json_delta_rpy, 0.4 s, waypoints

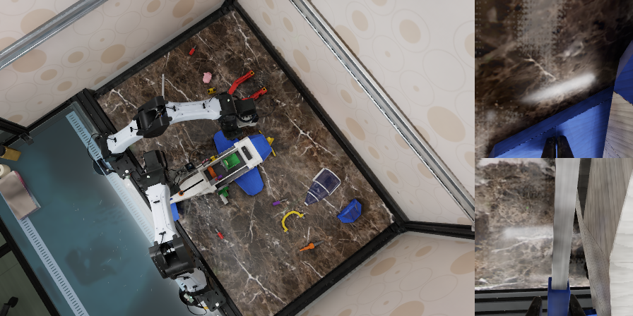R 113 66 84, -1 0 -100, -6 -100 0, 19. L 414 87 25, -13 -31 -94, -19 -92 33, 2. Camera 262 -157 1346, 9 12 -99, 81 -59 0

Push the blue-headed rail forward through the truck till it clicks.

{"right": {"position": {"x": 5.9, "y": -3.1, "z": 4.0}, "rotation": {"roll": 0.5, "pitch": -1.5, "yaw": -1.0}, "grip": 0.20}, "left": {"position": {"x": -5.1, "y": -9.2, "z": -28.1}, "rotation": {"roll": 0.4, "pitch": 0.8, "yaw": -1.2}, "grip": 0.01}}
